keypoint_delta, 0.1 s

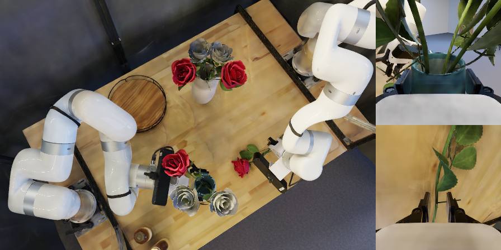R 341 1221 266, -11 89 44, -68 -39 63, 27. L 63 1075 99, 99 3 -14, -14 0 -99, 78. Camera 1258, 0 96 28, 100 0 0

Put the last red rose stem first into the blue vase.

R499503501503502497497498503 L500500500502500511498500488
